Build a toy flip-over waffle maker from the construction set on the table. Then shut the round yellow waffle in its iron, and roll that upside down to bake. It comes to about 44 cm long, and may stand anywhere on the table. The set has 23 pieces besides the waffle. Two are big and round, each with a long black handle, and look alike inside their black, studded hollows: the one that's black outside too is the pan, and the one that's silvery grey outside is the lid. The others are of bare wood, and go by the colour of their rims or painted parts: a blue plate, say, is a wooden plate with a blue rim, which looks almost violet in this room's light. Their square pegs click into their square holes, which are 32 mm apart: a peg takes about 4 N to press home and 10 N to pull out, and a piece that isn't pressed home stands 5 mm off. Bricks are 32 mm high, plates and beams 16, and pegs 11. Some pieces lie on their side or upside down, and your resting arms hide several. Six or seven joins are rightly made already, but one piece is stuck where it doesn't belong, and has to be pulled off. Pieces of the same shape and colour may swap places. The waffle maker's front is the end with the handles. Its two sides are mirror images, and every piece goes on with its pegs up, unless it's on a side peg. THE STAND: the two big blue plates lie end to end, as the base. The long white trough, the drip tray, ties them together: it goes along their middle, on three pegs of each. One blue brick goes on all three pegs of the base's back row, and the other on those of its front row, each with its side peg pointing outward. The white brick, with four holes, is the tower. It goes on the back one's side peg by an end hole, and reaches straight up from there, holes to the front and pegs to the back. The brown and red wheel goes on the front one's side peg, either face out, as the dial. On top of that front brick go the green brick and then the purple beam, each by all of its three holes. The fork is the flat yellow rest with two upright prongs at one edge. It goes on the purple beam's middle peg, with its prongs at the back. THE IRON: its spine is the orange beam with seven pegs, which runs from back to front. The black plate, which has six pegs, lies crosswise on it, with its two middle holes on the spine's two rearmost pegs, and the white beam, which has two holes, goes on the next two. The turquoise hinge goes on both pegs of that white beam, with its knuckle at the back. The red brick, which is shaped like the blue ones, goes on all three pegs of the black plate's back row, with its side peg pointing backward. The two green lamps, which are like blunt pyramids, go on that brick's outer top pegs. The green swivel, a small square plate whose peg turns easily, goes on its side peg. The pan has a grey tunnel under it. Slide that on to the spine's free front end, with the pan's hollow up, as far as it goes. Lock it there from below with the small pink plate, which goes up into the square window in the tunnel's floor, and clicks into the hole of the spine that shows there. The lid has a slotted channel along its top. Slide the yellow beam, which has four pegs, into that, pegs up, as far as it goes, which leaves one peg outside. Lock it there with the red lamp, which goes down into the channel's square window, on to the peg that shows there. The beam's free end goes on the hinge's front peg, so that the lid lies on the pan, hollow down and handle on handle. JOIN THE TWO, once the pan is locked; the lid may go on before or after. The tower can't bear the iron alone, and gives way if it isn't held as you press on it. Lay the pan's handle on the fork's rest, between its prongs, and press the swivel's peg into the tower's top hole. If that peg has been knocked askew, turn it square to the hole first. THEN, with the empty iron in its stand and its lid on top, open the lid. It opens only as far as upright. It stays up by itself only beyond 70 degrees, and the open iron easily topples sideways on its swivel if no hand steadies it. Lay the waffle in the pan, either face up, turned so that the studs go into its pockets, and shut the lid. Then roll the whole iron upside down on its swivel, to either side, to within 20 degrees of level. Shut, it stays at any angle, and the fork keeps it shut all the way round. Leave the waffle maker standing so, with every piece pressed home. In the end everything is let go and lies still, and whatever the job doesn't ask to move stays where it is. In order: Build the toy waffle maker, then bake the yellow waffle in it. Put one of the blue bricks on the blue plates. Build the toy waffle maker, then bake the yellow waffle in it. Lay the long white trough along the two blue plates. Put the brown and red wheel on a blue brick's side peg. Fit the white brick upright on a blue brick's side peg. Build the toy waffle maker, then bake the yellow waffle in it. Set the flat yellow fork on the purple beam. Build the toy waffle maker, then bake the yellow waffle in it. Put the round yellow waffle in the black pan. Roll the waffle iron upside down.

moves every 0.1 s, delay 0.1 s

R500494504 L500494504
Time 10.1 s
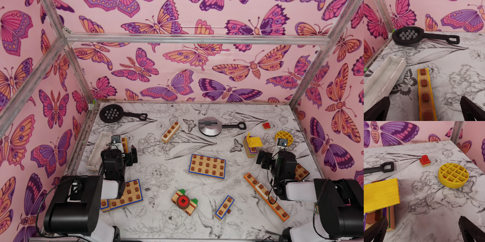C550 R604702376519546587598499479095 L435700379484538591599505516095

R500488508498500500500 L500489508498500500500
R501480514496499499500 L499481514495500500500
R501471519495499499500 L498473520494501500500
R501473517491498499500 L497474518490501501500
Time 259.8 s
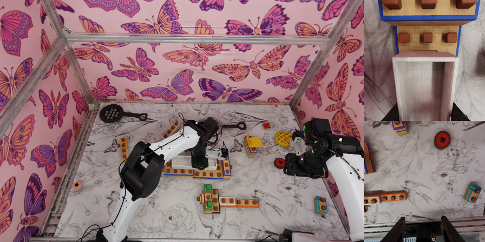C550 R600670335501598518600500491048 L524708363518598502498503400052

L498510496
L498510495
L498510495
L498510495
L498510495
L498510495
L498510495
L498510495
L499507496
L498506496
L498506496
L498502496
L499498497
L499498496
L499498496
L498498495
L498498494
L498498493
L498498492
L497498491
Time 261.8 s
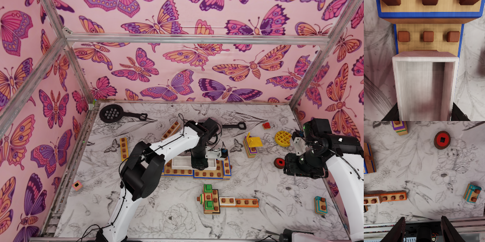C550 R600670335501598518600500491048 L524709363517598503498503400052

L497498490
L497498490
L497498490
L497498490
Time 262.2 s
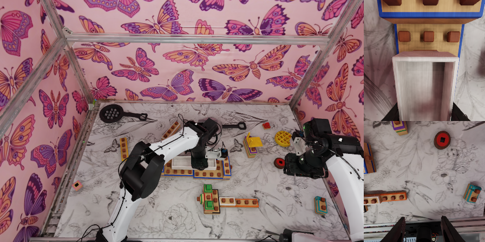C550 R600670335501598518600500491048 L524709363518598503499503400052

L497498490
L498503494
L498506499
L499503502
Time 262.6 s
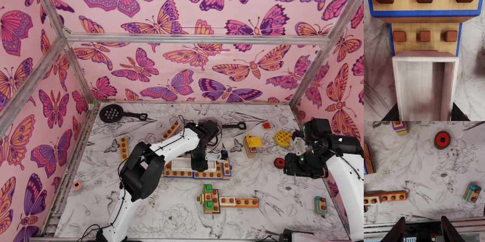C550 R600670335501598518600500491048 L523710362517599502498502400052

L499503503
L499502503
L499503503
L499503503
L499502503
L500502503
L499503503
L499502503
L499502503
L500502503
L499502503
L500502503
L500502503
L499502503
L499502503
L499502503
L499502503
L499503503
L500502502
L501502502
L501501502
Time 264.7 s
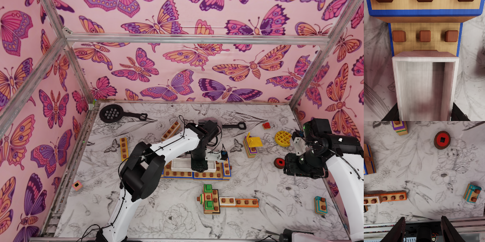C550 R600670335501598518600500491048 L523710361516599502498502400052

L501501502
L501501502
L501501502
L501501502
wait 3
L492518494496500505490
L482536487492500511490
L478542483491500513490
L474548479489500515490
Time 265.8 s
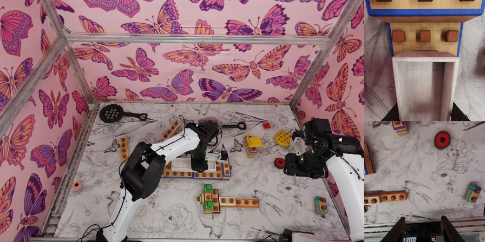C550 R600670335501598518600500491048 L523710361516599501499501400052

L469553476487500517490
L464559473485500520490
L459562468484500522490
L455566464482500524490
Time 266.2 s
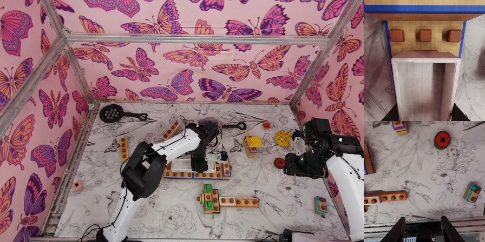C550 R600670335501598518600500491048 L523712361515599500499501400052

L456565465483500524490
L456564466483500523490
L456564466483500523490
L456564466483500523490
L473541479490500514490
L490518492496500505490
L499502498500500500490
L507487504504500495490
L507488504504500495490
L505489504504500496490
L503494503503500497490
L500499501501500499490
hold
L500498501
L501498501
L501498501
L501498501
L501498501
L501498501
L501498501
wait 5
L500499499501500499518
L500499500501500499518
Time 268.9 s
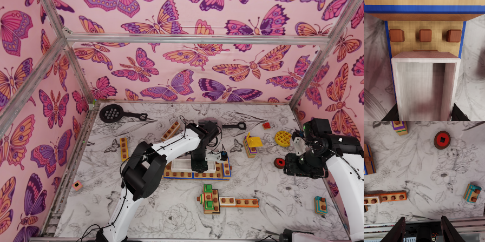C550 R600670335501598518600500491048 L523712361515599501499501400053

L500498500501500500515
L502494502
L502493502
L502493503
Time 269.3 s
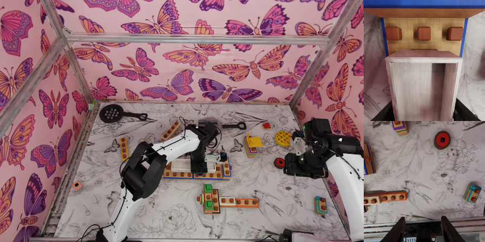C550 R600670335501598518600500491048 L523713361515599501499501400069

R500502503499507503500 L502493503
R501504507498515506500 L502493503
R503508513496526510529 L502493503
R503508518496534514529 L502493503
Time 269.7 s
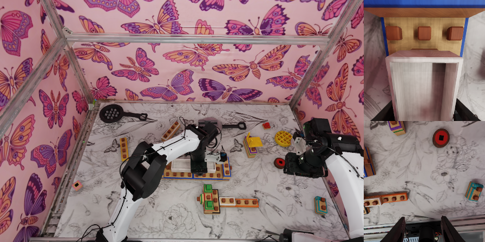C550 R601671335500599516599502484055 L523713361515599501499501400069

R504507523497539515515 L501487502
R504507525497542516500 L499480502
R504507526497543516500 L498472501
R505509525496544516500 L497467500
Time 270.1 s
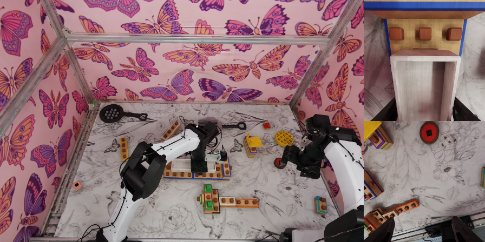C550 R603675341492599510585512448077 L523711361515599501499501400069

R506510526495544516500 L491462500499500496500
R507511526495544516500 L485461500496500494500
R509513528494544516500 L470459501492501483509
R511515528493544516500 L461458503488501473509
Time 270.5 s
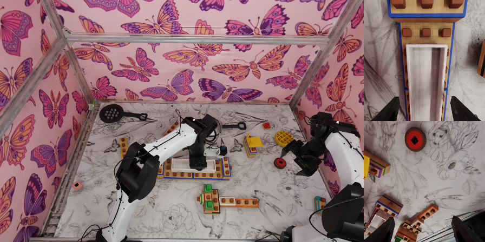C550 R606680348482598509553517417077 L520701362519598501499502400071

R513518529492544516500 L456457499489502464505
R514521530491543515500 L461458496491504460500
R517526532491543515500 L470463491497506457500
R519531534490543515500 L477465492502507455500
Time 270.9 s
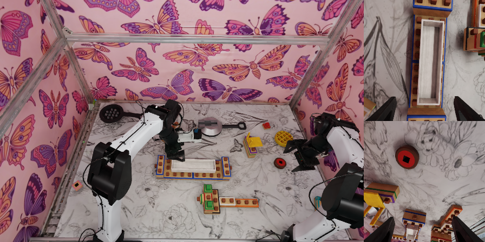C550 R612688356472596509510512401077 L502688365547588495504493400077

R520535533492536513500 L482485493506506458500
R519537532494530511500 L485502498509505461500
R513529526497520507500 L497530499509504472500
R510522522499513504500 L505548500508504481500
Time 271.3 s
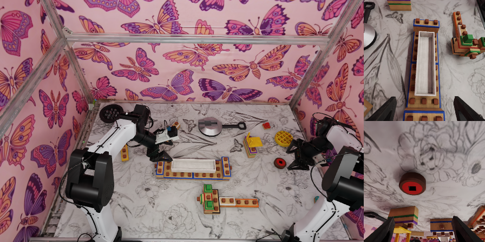C550 R618701364464593510475501403077 L492687363574567497501494400077

R505510515500507502500 L513545501507504488500
R503503510501504502500 L517541503506503491500
R501500506 L519528504504503493500
R500499503 L520519502502502494500
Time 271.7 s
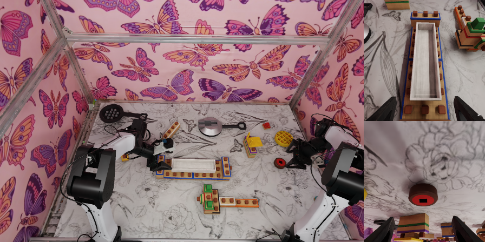C550 R620705368464592513468500405077 L493700362580560499500499400077

R500500502 L515510502500501494500
L510507500497500495500
L506507497495500495500
L505508495494500496500
